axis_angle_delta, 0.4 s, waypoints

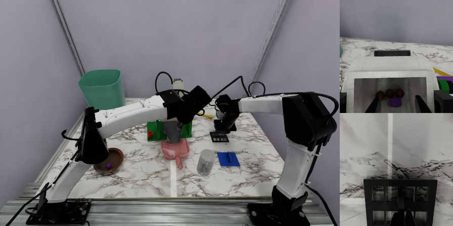R 373 -279 39, 24 1 -97, 2 -100 -1, 6. L 362 -28 249, 91 10 -39, 12 -99 3, 37. Camera -176 7 636, 77 -1 -64, 0 -100 1

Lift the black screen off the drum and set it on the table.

right rotation: 0.98 -0.03 -0.19 0.5; gripper: 1.9
left position: 0.0 0.0 -0.6; rotation: 0.87 -0.02 -0.49 0.6; gripper: 3.6
